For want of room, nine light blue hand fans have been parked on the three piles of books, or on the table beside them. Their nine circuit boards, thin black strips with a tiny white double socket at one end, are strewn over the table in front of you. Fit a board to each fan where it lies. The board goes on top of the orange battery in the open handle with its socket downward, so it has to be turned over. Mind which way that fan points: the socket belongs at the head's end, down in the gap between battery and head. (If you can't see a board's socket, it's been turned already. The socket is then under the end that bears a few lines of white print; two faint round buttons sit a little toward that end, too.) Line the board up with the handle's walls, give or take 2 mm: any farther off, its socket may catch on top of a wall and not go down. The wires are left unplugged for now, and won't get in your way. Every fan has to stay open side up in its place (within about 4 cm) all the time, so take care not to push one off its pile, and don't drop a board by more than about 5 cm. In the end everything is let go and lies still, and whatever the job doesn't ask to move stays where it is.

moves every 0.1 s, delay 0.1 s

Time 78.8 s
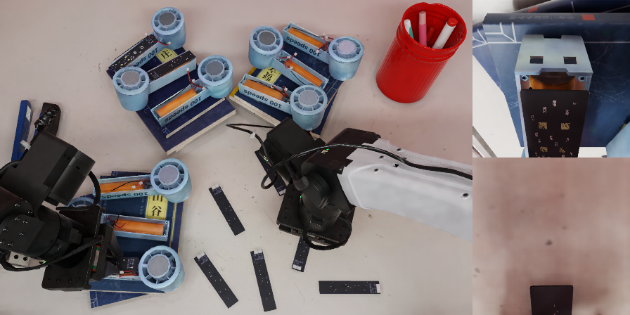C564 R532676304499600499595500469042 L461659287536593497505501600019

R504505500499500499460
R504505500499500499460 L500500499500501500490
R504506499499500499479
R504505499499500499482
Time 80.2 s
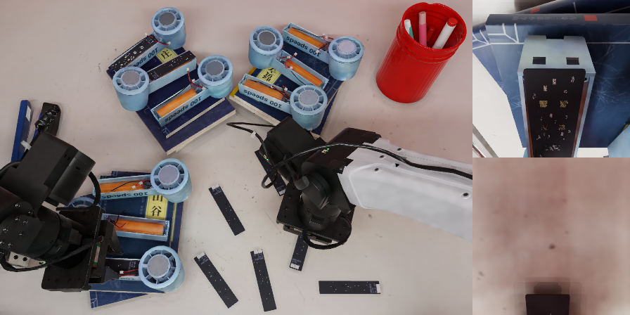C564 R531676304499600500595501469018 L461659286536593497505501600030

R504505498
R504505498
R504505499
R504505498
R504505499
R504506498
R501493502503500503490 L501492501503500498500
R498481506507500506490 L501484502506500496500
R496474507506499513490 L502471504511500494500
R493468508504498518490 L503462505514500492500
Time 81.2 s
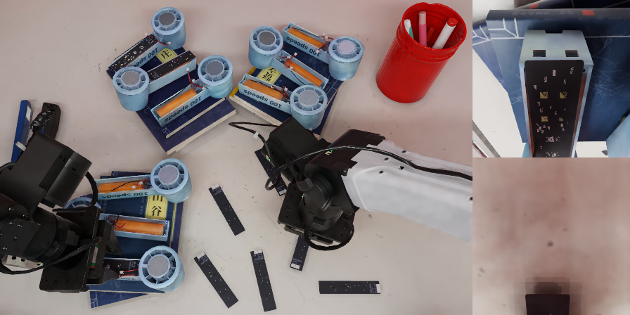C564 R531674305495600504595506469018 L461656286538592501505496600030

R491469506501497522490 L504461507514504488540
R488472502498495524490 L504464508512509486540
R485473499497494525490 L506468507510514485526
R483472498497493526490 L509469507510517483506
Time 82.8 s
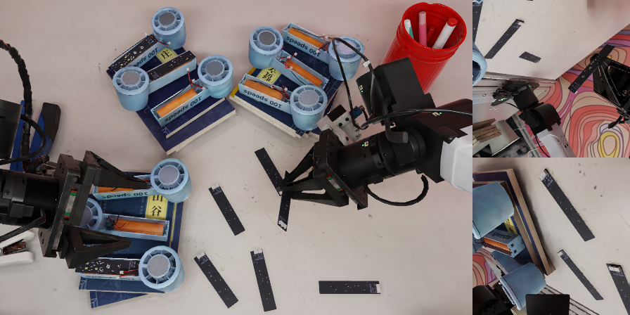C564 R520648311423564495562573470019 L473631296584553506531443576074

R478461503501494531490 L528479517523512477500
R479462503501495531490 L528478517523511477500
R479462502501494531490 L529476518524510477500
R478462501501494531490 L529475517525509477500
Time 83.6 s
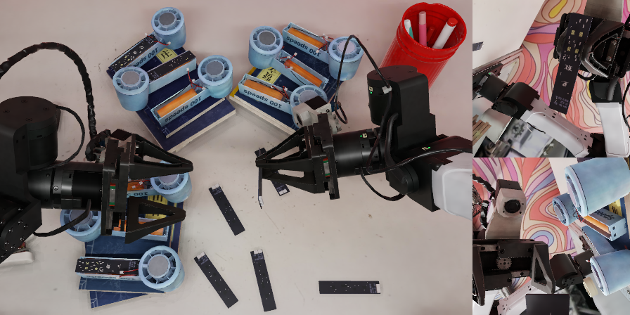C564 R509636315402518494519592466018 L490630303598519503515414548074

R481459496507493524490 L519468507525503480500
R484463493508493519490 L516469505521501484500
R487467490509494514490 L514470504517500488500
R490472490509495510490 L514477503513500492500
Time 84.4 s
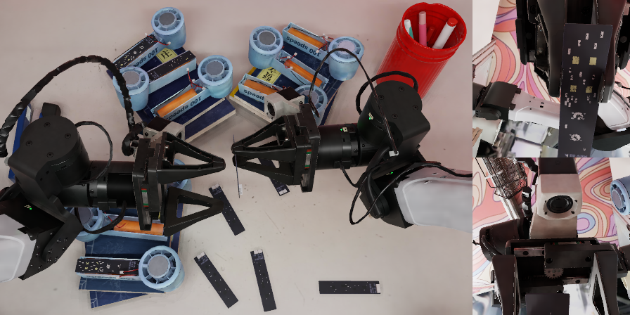C564 R501628314401499490503595468018 L498627302600505500505406534074

R495491497505498502490 L511482508508499495500
R495491497505498503490 L509482508508499495500
R496491498505499503490 L506482507508499495500
R497491499505499503490 L504483507507498495500
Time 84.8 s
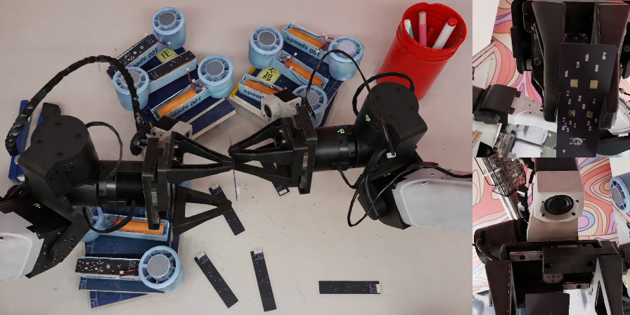C564 R501628313401499489503595468018 L501627303600505500505406534074

R498490499506499502490 L503483506507499495500
R498491499506499502490 L503483506507499495500
R498491498506498502490 L503483506507499495500
R498490498506498503490 L503483506508499495500
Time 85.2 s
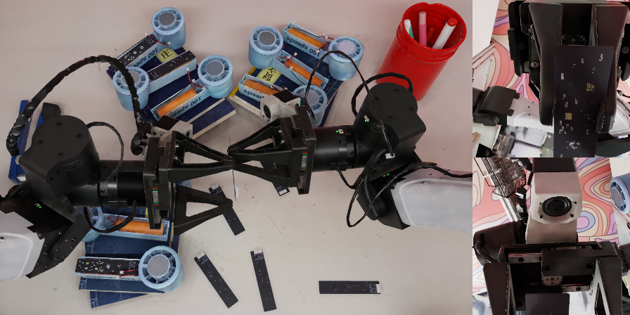C564 R500628314401499489503595467018 L501627303600505501505406534074

R498490498506498503490 L503483505508500495500
R498490498506498503490 L502483505508500495500
R498490498506498502490 L502483505508500495500
R498490498506498502490 L502483505508500495500
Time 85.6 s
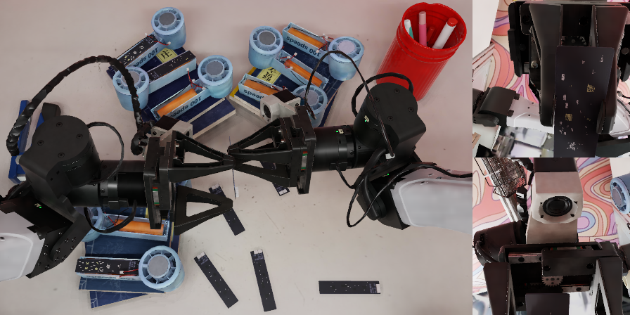C564 R500628314401499489503595468018 L501627303600505501505406534074

R498491498505498502490 L502483506508499495500
R498491498505498502490 L502483506508499495500
R498491498505498502490 L502483506508499495500
R499491498505499502490 L502483506508500495500
R499491498505498502490 L502483505508500495500
R499492499505499502490 L502484505507500495500
R499492499505499502490 L502487504506499496500
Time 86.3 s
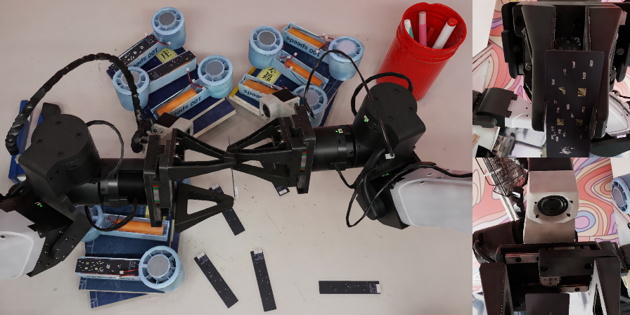C564 R500628314401499489502595468018 L501626304600504501504406533074

R499492499505499502490 L501488504506499496500
R499492499505499502490 L501488504505499497500
R499493498505499502490 L501488503505500497500
R499493498504499502490 L501488503505500497500
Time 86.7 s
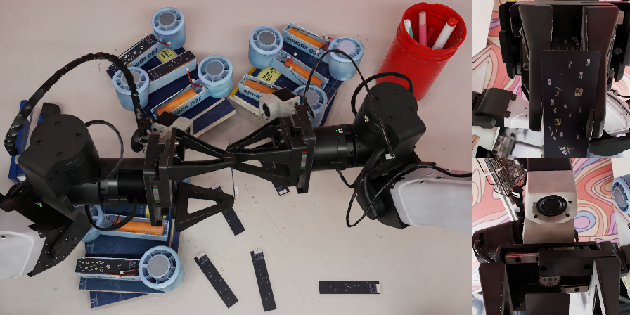C564 R500628314401499489502595469018 L501626304600504501503405532074

R499493498504499502490 L501488503505500497500
R499493499504499501490 L501488503505500497500
R499494499503499501490 L501488503505500497500
R499494499503499501490 L501488504505500497500
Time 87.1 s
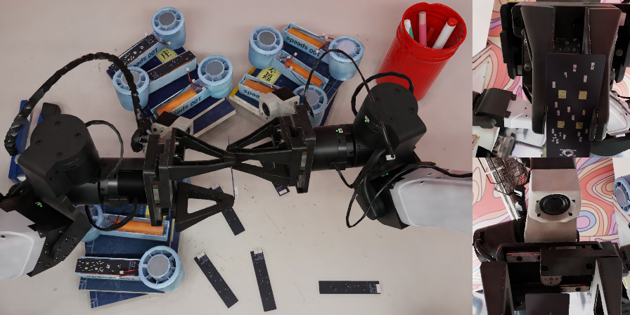C564 R500627313401498489502595470018 L501625304600504501503405532074

R500494499503499501490 L501490503505500497500
R499495499503499501490 L501493502504499497500
R499494499503499501490 L500495501503500498500
R500494499503499501490 L500497501
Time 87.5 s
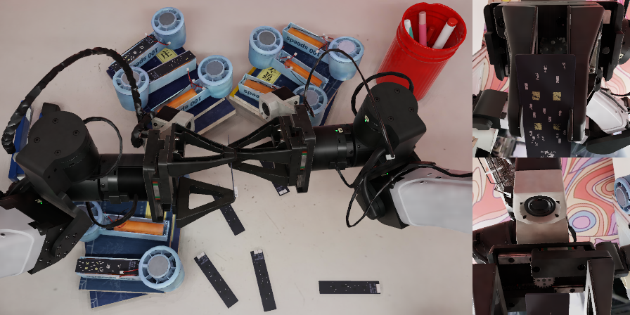C564 R500627314401498489502595470018 L502623304600502502501404529074

R500494499503499501490 L500498501
R499495499503499501490 L500498501
R499495499503499501490 L500499504
R500495499503499501490 L500500507501499499500
R500494499503499501490 L500500506
R500494499503499501490 L501498503
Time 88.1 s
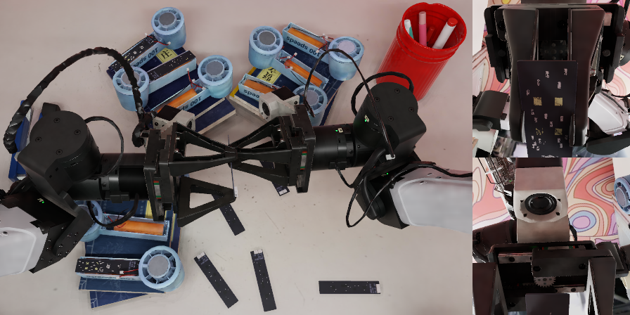C564 R500627314401498489502595470018 L502624305600502502502404529074

R499494499503499501490 L500496502
R499494499503499501490 L500496502
R500494499503499501490 L500496502
R500495499503499501490 L500496502
R500495499503499501490 L500496502
R500495499503499501490 L500497502
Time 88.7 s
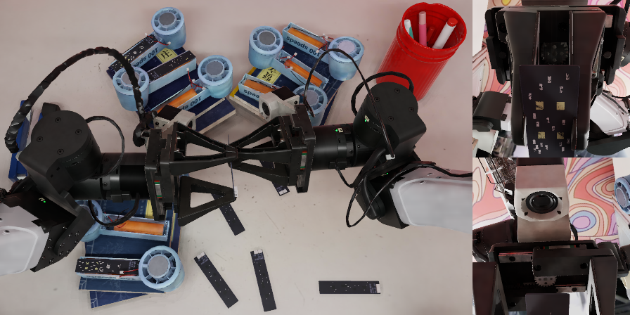C564 R500627314401498489502595470018 L502624305600502502501404529074

R500495499503499501490 L500498502
R499495499503499501490
R499495499503499501490
R500495499
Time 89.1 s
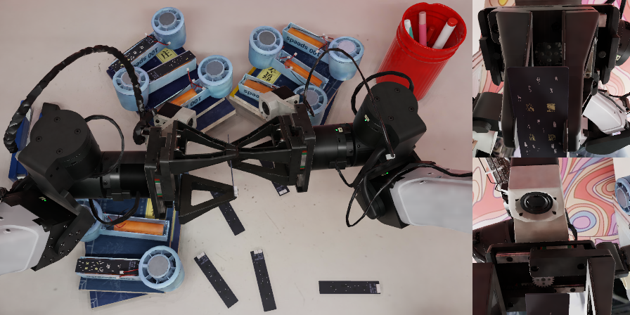C564 R500627314401498489502595470018 L502623305600501502500404528074

R500496499
R500496499
R500496499
R500496499
R500496499
R500497499
R500497498
R500498498
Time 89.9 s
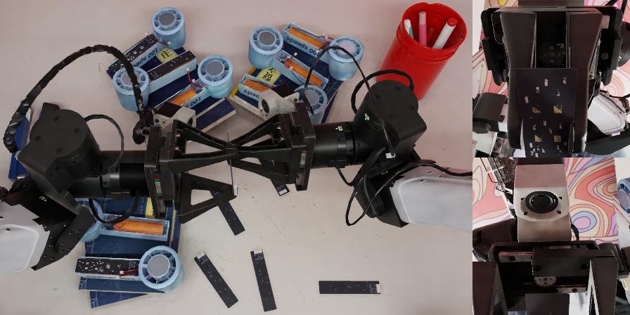C564 R500627314401498489501596471018 L502623306600501502500404528074

R500498498
R500498498
R500498498
R500498498
R500498498
R500498499 L500500500500500500460
R500498499 L500500500500500500460
L500500500500500500460
L500500500500500500465
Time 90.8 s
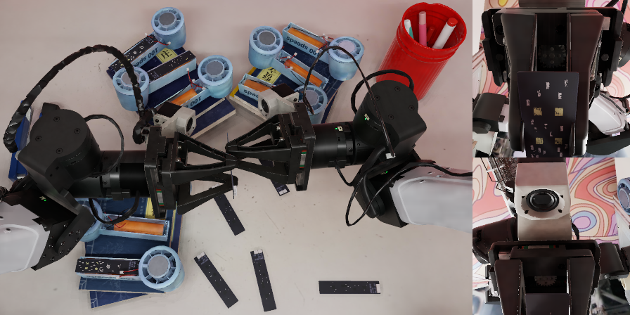C564 R500626314401498489501596472018 L502623306600501502500404528026

L500500500500500500475
L500500500501500500483
L500500500501499500483
L500500500501500500483
R501499499500500500514
R501499499500500500513
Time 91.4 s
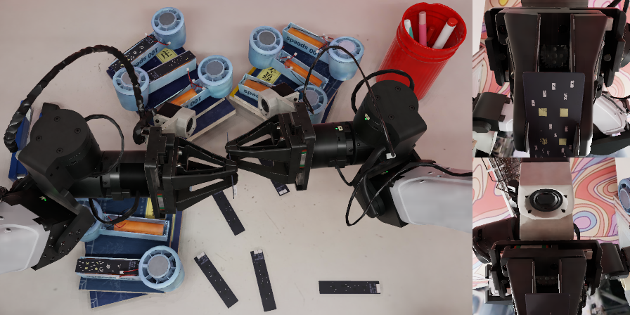C564 R500626314401498489501596472019 L502623306600501502501404528019

R500500499500500500511
hold
R500503501
R500503501
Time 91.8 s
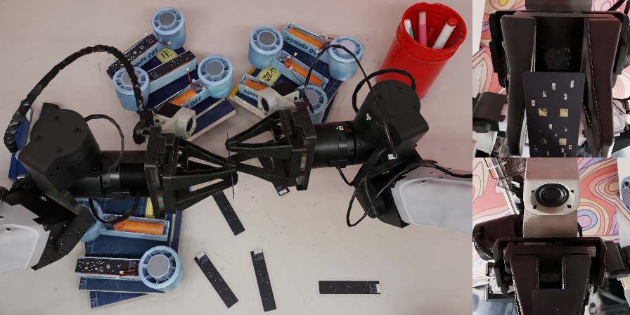C564 R500625313401498488501596473030 L502623306600501502501404528019

R509503503 L494500500
R517503505 L488500500
R520506500502501493500 L481501500495499505490
R521509494504502487500 L478502498490499510490
R516514485505501481513 L477503496485498515490
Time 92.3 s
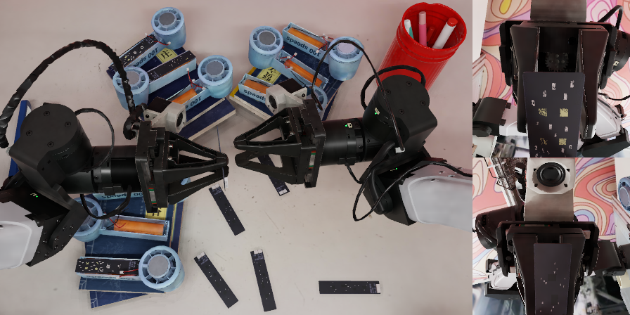C564 R503624313401500488503597476030 L498623308600503505501404529019

R512523482503500478513 L478506497482498517490
R511537482500501474507 L478514498478498519490
R511545480498502471500 L477522496474497521490
R512544479500502471500 L476524494473496521490
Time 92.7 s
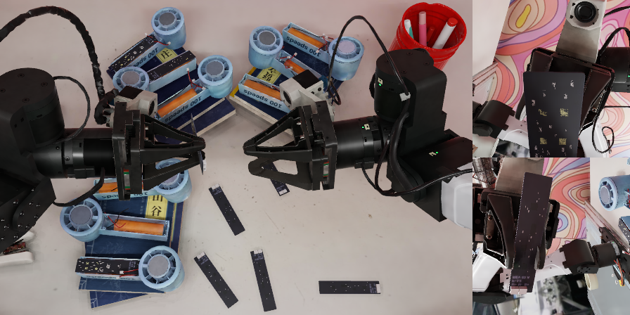C564 R506623309402516489517598489042 L492620312598516510511409539019

R511540477501501471500 L475522491474495520490
R512537478503501471500 L474521491476493520490
R512534480503501472500 L473520492476492520490
R513532482504501472500 L473520493477491520490
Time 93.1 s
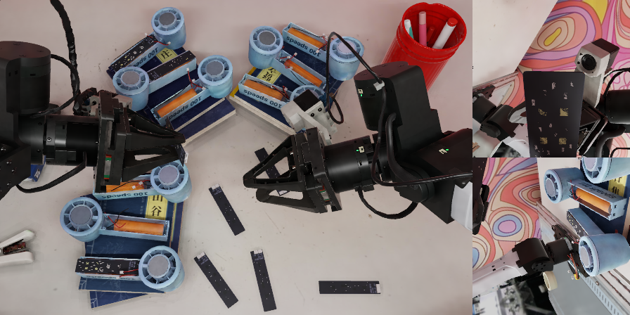C564 R507630303409539490540592494042 L485622314593535512522421556019

R513531483504501472500 L473521494476490519490
R513530484505501472500 L473522494476489519490
R513530485505501472500 L473522493476488519490
R514529486505501472500 L473519493478487519490
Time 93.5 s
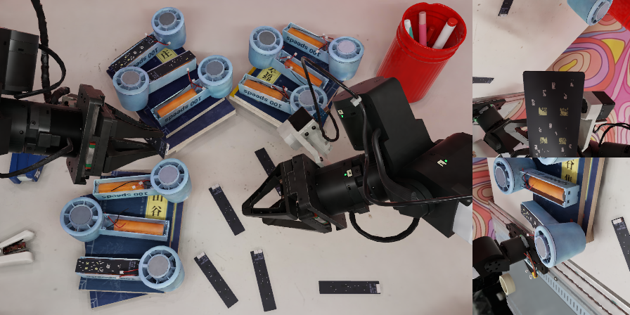C564 R508636296420559492559580502042 L478624317584552515527435571019

R514529487505501472500 L473518494478487519490
R515528488505501472500 L473518494478485518490
R515528489505501471500 L472518495478484518490
R516529490504501471500 L472519493478482518490
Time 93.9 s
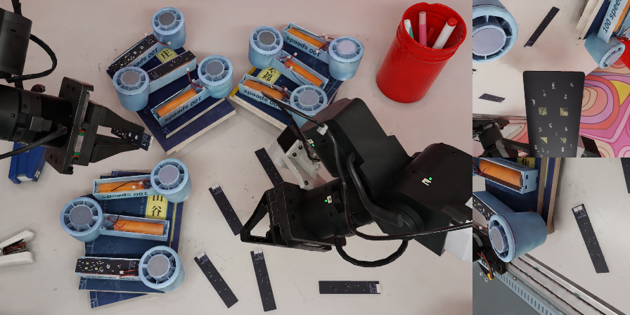C564 R509641291435576494575565511042 L471626320573567518527449582019

R516530491504502470500 L472518493479481518490
R517532491503502470500 L472519493480481518490
R518531491503502470500 L472519494481480518490
R517525496502504477500 L478516492484485513490
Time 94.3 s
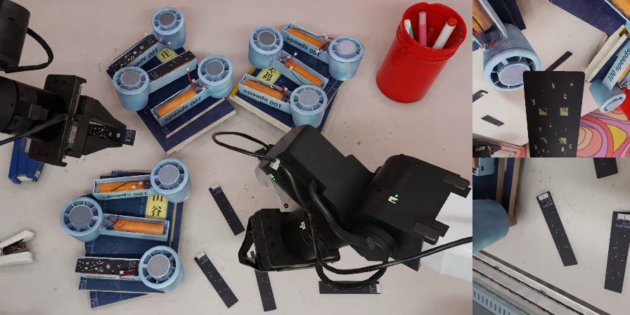C564 R509646286454589497587546519042 L464629322558579519519463591019

R518523498502504478500 L480516491485485512490
R517522499502504479500 L482515490486486512490
R515522497502502478500 L484515490487486512490
R514518498501503482500 L488512489489490509490
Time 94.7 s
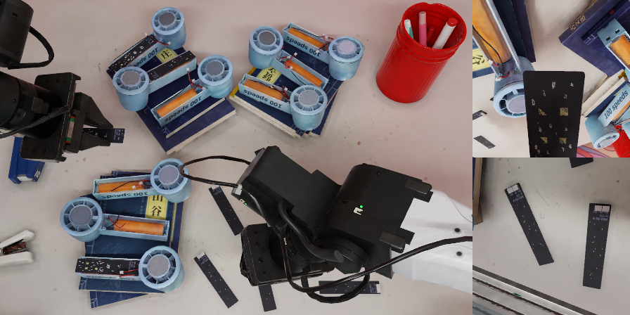C564 R510651284468595499592531522042 L459632324547586520510472595019

R516516500501503484500 L491512487489490508490
R516515501501503484500 L494513487490491507490
R515517500501502483500 L495515486490490508490
R514518499501502482500 L496516486490490508490
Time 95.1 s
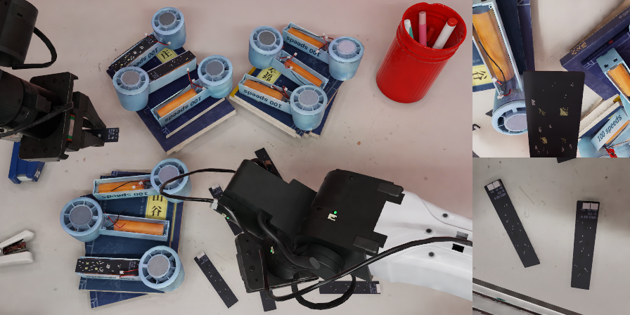C564 R510653283477597501595522524042 L457634324539589521504476597019

R515518499501502483500 L495517486490490508490
R515514500501503486500 L495515487491492506490
R515510501501503489500 L495514486491494505490
R514508502500504490500 L496512486491496504490
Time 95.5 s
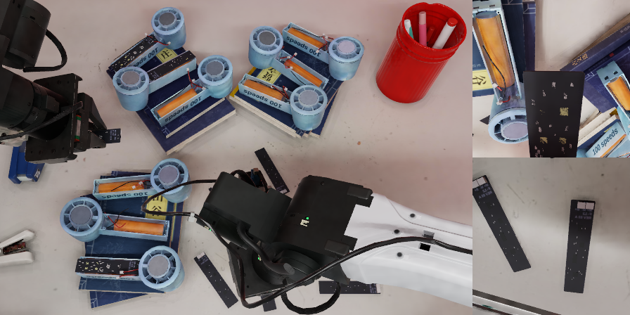C564 R510656283484599502595515526042 L457635325534591522498477597019

R514508501500504491500 L497512485492498503490
R513508501500503491500 L497512485492498503490
R514509501500503491500 L498510484492499503490
R514509500499503491500 L498510484492499503490
